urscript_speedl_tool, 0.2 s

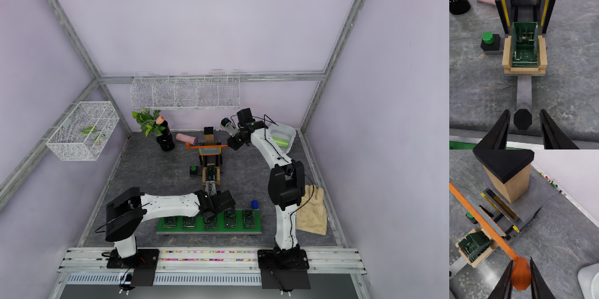R 16 690 604, -46 80 39, 66 1 75, 18. L -77 800 383, -6 71 71, 100 3 6, 41. Camera 884, -1 77 63, 100 2 0

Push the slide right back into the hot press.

speedl(in_tool([0.000, -0.004, 0.000, 0.00, 0.00, 0.00]), a=5) # right
rq_move(255) # right
speedl(in_tool([0.000, 0.000, 0.000, 0.00, 0.00, 0.00]), a=5) # left
rq_move(144) # left
